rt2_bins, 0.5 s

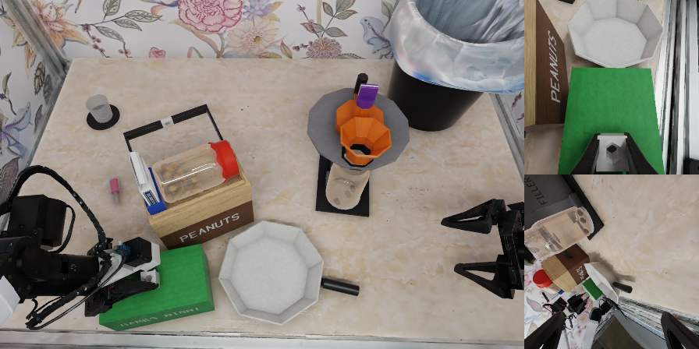R 217 -302 121, 28 73 -62, -61 -37 -70, 92. L 158 202 105, 16 -68 -71, -97 -23 0, 24. Camera 3 -1 710, 51 3 -86, 3 -100 -2

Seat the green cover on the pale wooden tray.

0 128 128 128 128 128 128 5 126 124 171 128 129 127 221
